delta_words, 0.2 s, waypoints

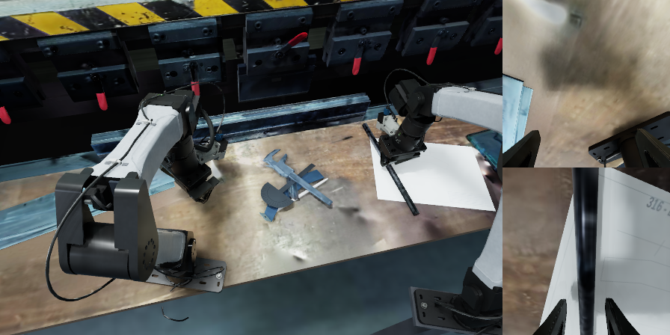R 388 692 508, -1 100 4, 98 0 21, 38. L -141 617 378, 0 100 -1, 73 -1 -68, 92. Camera 717, 0 82 58, 100 0 0

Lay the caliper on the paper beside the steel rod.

R right 1 up 24 near 3 tipnear 1 open 1 L right 0 tipaway 0
